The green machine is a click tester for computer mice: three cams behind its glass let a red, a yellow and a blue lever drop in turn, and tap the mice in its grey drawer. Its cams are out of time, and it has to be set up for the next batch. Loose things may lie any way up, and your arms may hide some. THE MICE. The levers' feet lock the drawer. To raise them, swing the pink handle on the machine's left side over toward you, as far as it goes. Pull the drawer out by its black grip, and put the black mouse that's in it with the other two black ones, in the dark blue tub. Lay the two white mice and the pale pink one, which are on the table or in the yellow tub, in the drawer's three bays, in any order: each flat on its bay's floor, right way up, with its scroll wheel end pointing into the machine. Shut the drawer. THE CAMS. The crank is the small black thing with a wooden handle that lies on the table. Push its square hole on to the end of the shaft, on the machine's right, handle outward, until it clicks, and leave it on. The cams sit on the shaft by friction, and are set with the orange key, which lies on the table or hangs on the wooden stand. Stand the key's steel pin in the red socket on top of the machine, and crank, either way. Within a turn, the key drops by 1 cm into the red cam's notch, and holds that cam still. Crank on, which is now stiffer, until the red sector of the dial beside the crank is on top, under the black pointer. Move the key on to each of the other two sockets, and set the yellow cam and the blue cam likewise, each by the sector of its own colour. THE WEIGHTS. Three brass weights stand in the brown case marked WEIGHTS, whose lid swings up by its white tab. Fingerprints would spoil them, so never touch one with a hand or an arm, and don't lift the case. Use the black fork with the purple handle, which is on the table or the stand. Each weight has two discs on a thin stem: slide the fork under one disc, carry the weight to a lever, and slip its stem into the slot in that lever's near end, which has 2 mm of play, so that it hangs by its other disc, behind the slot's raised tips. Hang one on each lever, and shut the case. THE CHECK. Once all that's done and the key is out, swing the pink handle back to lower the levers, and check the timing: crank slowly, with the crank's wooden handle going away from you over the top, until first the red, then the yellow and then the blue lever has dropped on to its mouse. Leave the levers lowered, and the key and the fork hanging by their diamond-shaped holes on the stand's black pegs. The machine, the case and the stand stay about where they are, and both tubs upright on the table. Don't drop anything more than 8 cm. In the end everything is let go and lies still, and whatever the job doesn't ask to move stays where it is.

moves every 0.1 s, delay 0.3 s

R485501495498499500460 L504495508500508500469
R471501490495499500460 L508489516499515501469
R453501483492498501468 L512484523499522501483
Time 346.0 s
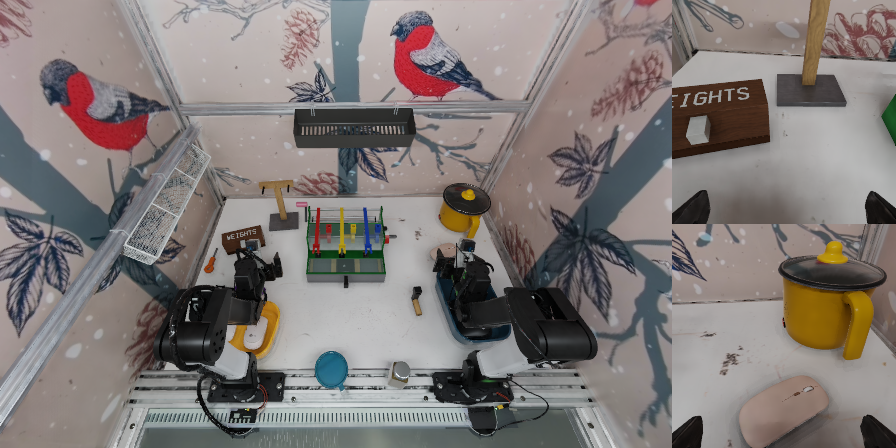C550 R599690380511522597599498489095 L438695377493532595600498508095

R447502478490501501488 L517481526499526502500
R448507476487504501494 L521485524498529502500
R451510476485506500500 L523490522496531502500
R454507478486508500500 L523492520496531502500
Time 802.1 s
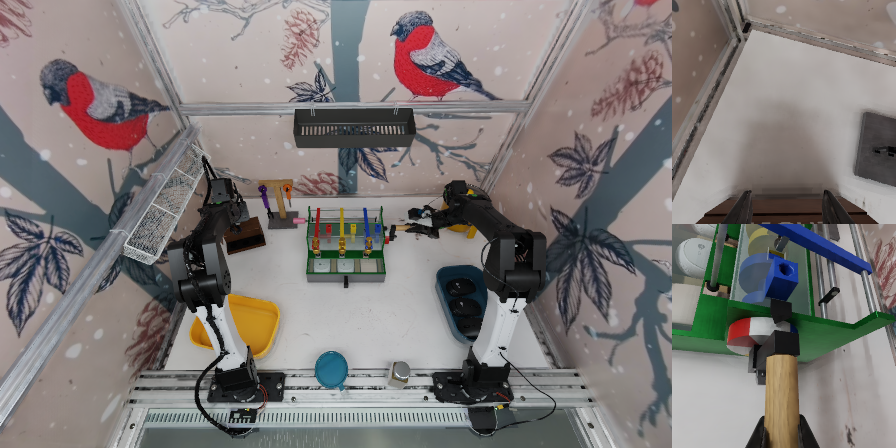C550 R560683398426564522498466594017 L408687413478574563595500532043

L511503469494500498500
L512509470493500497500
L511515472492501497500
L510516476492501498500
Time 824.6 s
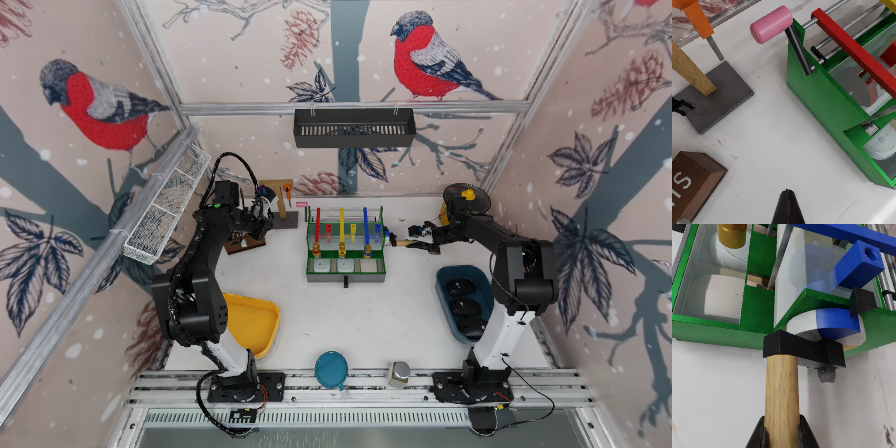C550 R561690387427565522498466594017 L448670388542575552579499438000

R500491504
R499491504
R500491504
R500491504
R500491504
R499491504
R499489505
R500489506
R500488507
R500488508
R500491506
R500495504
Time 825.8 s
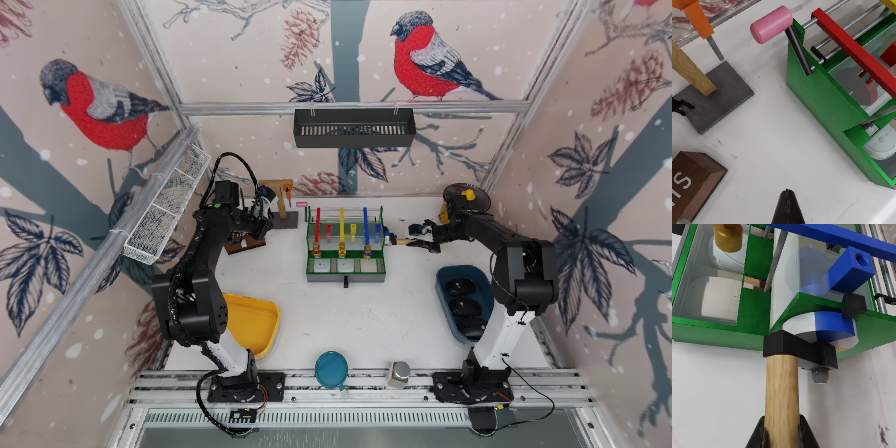C550 R561688388427565522497465594017 L448670388542575552579499438000

R500497502498500503490
R499496503499500503490
R499496503499500503490
R499496503499500504490
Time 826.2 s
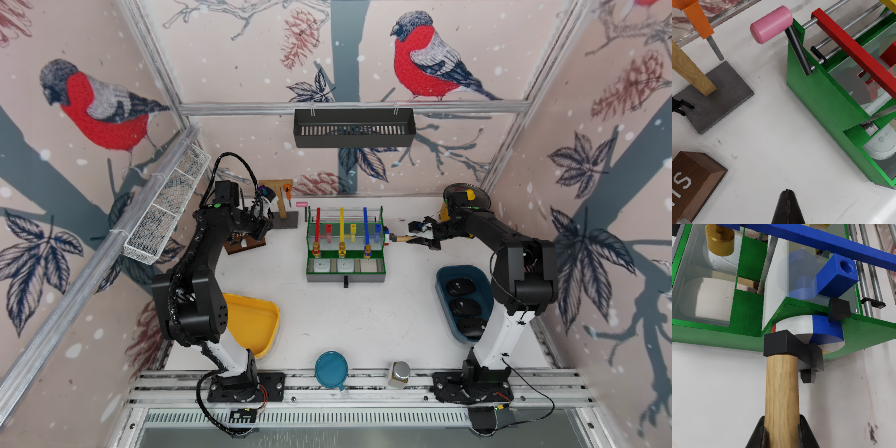C550 R561687389428566523497464593017 L448670388542575552579499438000

R499496503499500504490
R499496503499500504490
R499496503499500504490
R499496503499500504490
R499496503499500504490
R499496503499500503490
R498497502500500503490
R497497502500499503490
R497497502501499503490
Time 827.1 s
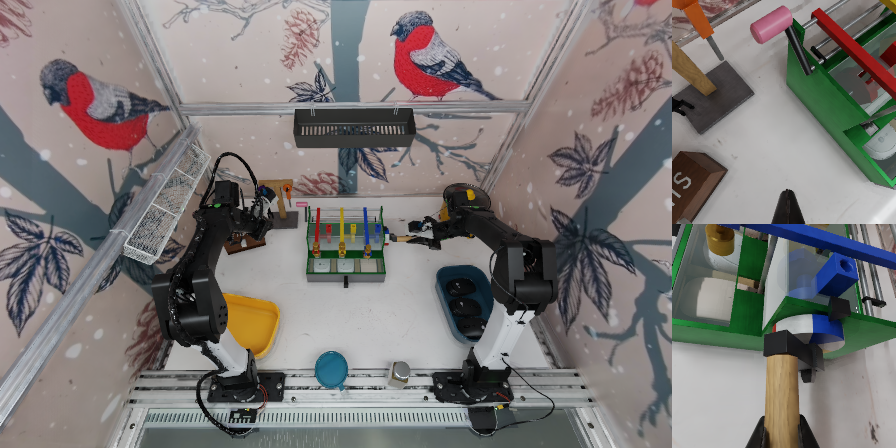C550 R561686389428566522497465594017 L448670388542575552579499438000

R497497502501500503490
R497497502501500503490
R498497502501500503490
R498497502501500503527
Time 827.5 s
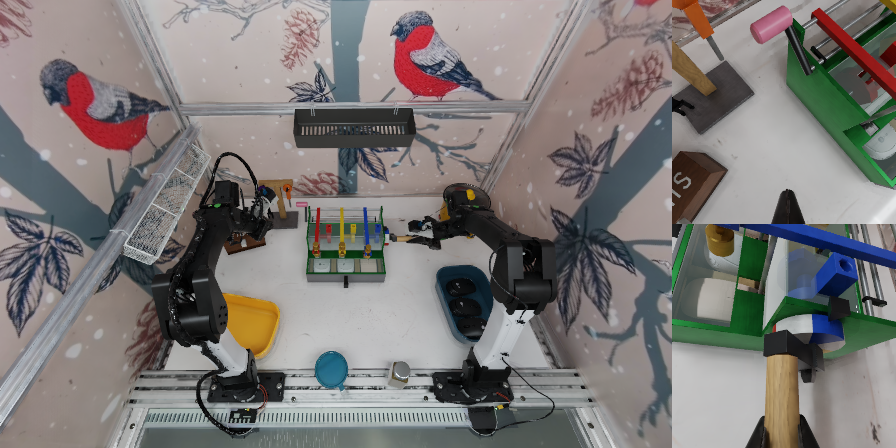C550 R561686389428566522497466594017 L448670388542575552579499438000

R498497502501500503527
R498498502501500503520
R500499503
R501500504
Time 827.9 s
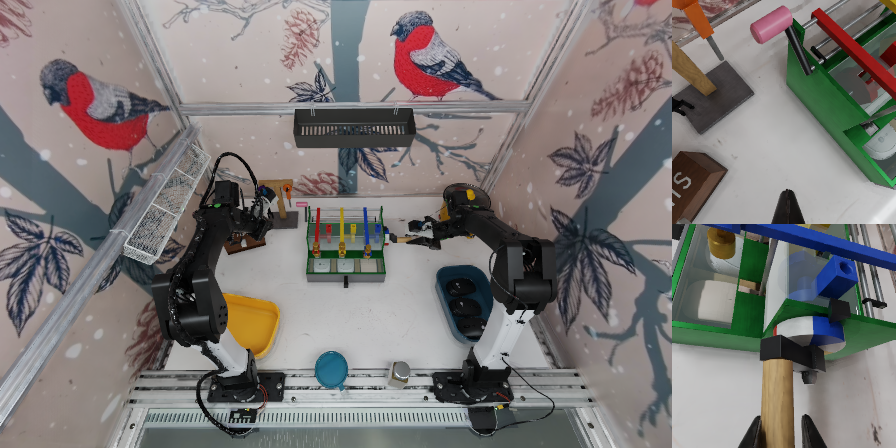C550 R560686389427565521497467594043 L448670388542575552579499438000

R501501504
R502501504
R502501504
R510495502
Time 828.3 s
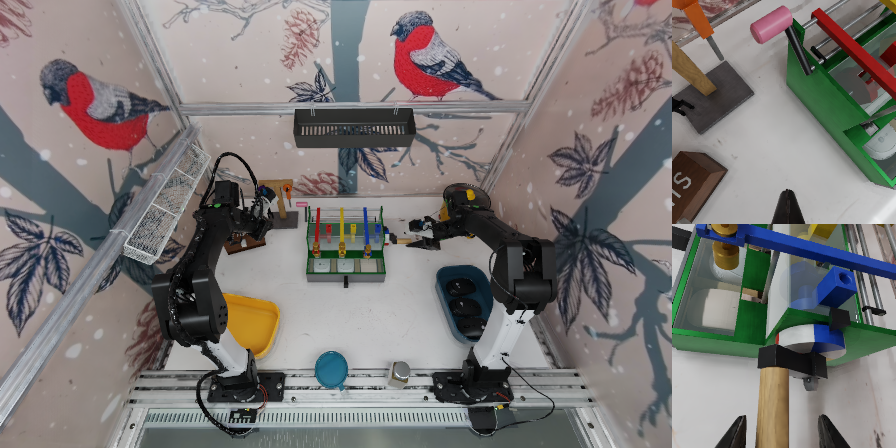C550 R560685388426564520497467594044 L448670388542575552579499438000

R517488499
R527476497
R532468494
R529465491503499499500
R524468488
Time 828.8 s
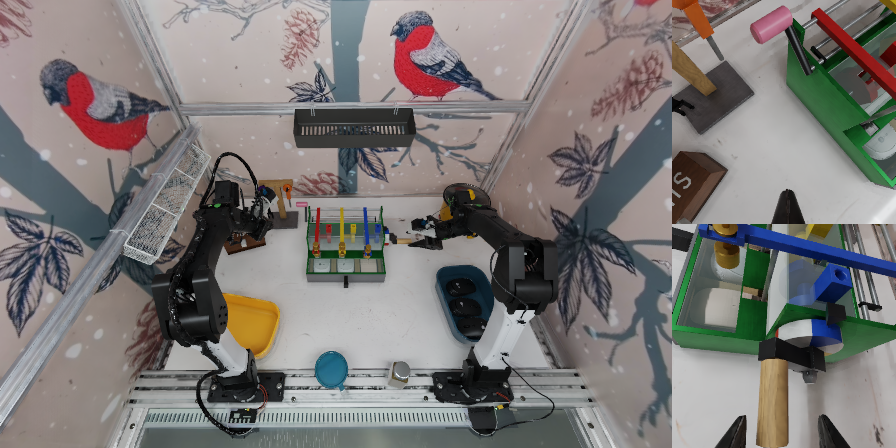C550 R564683388426564521499468595044 L448670388542575552579499438000

R513479488
R505489491
R501496493
R501497497
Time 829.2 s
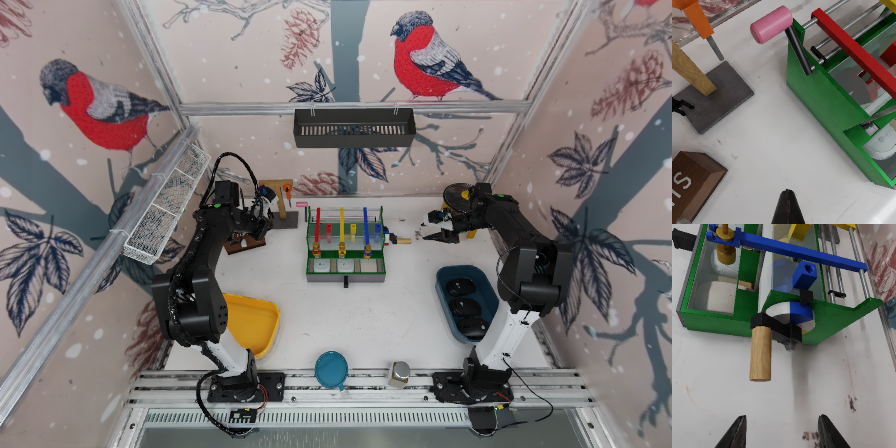C550 R572673388426563523500466594044 L448670388542575552579499438000

R501497499
R501496500
R502496500503500499500
R502496501503500499500
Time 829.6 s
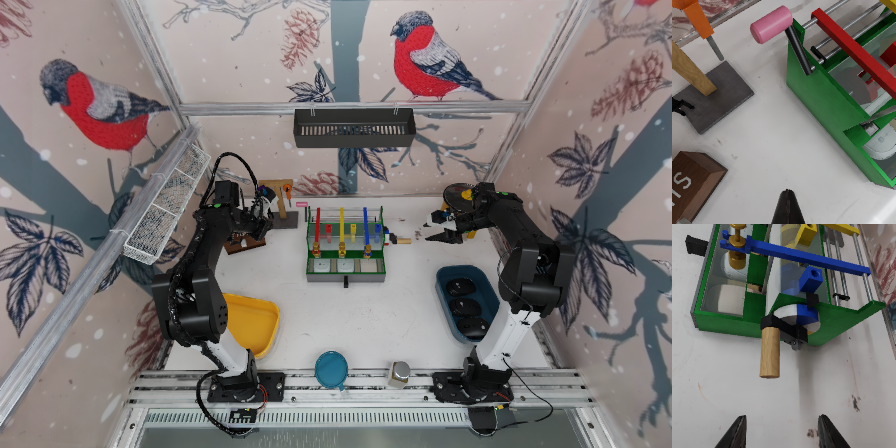C550 R573673386425563521498467595044 L448670388542575552579499438000

R501496501503500499500
R501496501503500499500
R502496501503500499500
R502496501503500499500
R501497501503500498500
R501497501503500498500
R502497502503501498500
R503497502503501498500 L500500500500500500540
R503497502503501498500 L500500500500500500540
R502497502503501498500 L500500500500500500535
R502497502503500498500 L500500500500500500511
R502497502503501498500 L500500500500500500506
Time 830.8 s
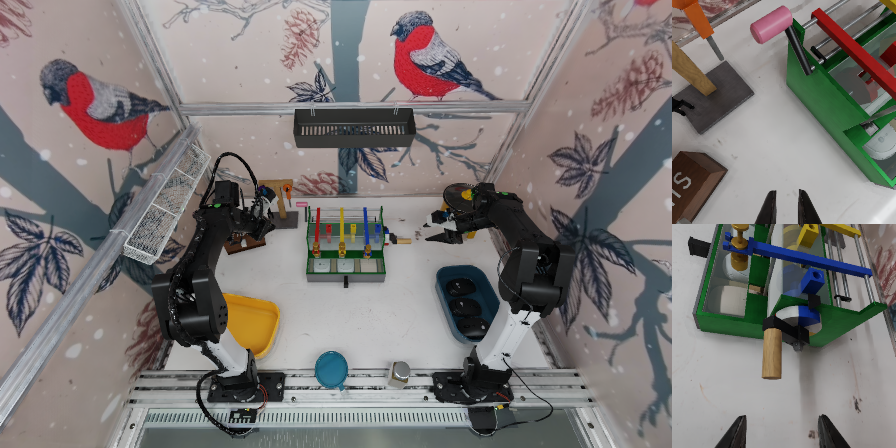C550 R572673386425563520498468595044 L448670388542575552579499438039

R503497502503501498500
R503497502503501498500
R503497502503501498500
R502497502503501498500
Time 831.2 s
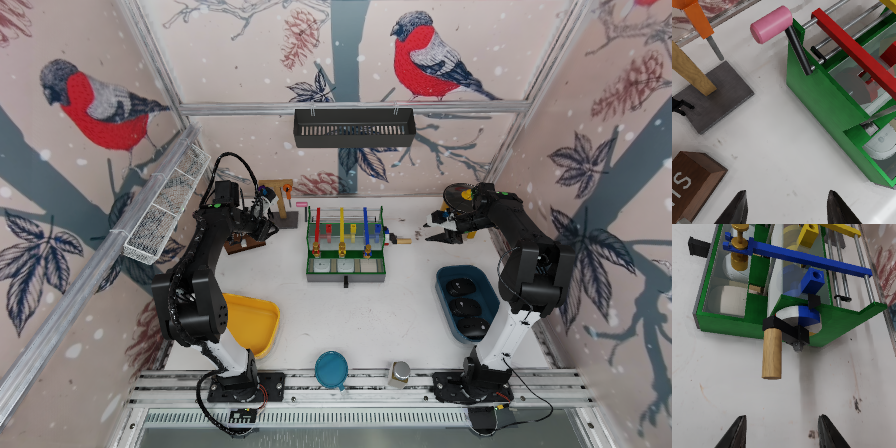C550 R572673386425563520498468595044 L448670388542575552579499438049

R502497502503500498500
R502497502503500498500
R502498502503501498500
R502498502503501499500
R502498502503501498500
R502499502
R502500502
R503500502
R503500502
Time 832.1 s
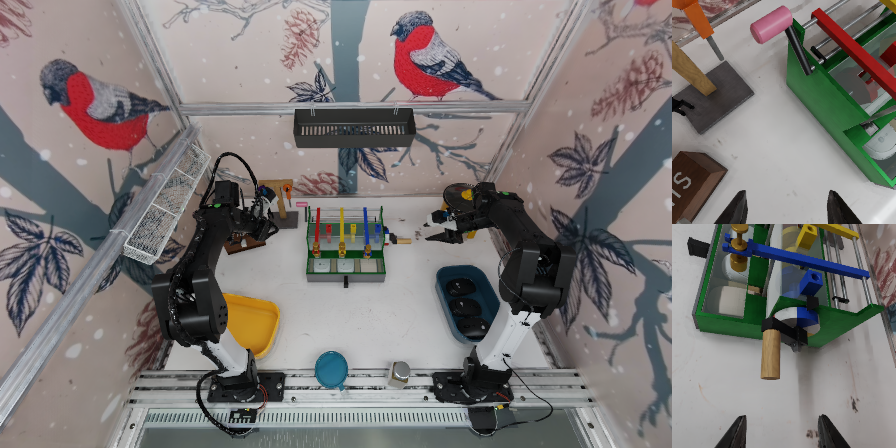C550 R572672386425563521498466594044 L448670388542575552579499438049

R502500501
R502501501
R502502501
R502502501
R502502501
R502502501
R502502500
R502502500
R502502500
R502502500
R502502500
R502502500
R501503500
R501504500
R501504500
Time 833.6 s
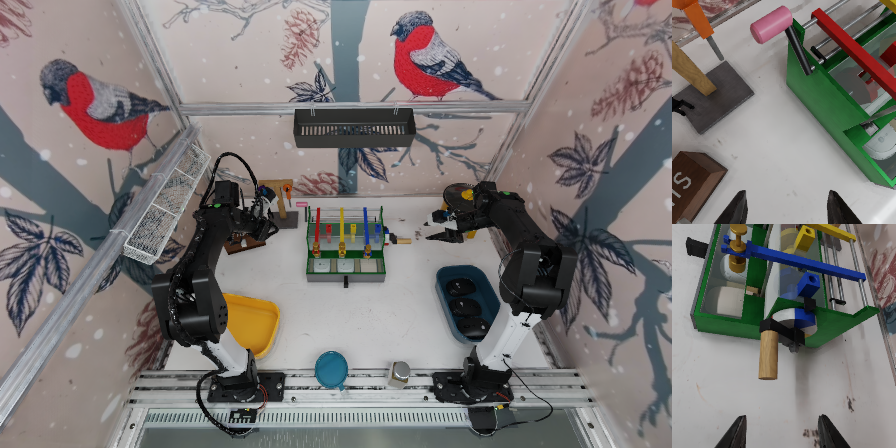C550 R572671386425563522498465594044 L448670388542575552579499438049

R502504500
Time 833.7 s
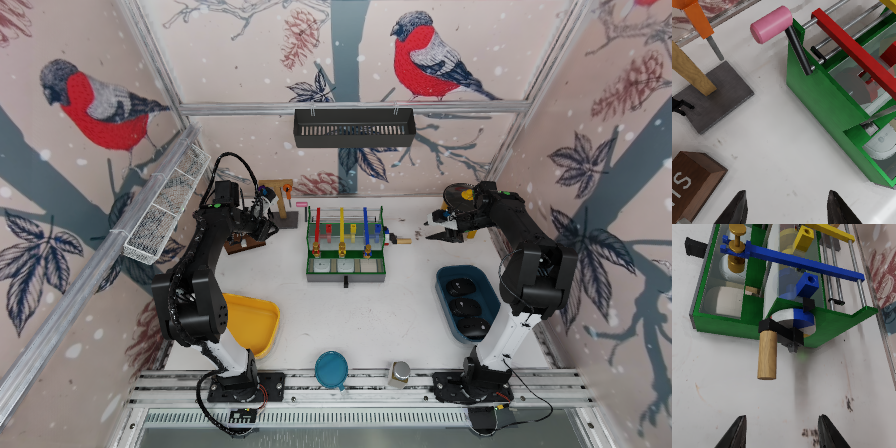C550 R572671386425563522498465594044 L448670388542575552579499438049

done
